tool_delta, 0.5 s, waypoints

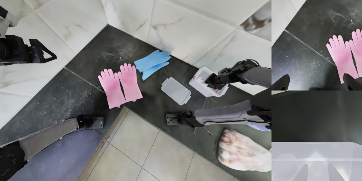R 553 535 211, 17 97 18, 72 0 -69, 36. L -360 248 203, -2 88 47, 100 -2 7, 92. Camera 566, 2 96 28, 100 -2 0

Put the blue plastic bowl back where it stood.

R526515406498497499501 L500500500500500500501
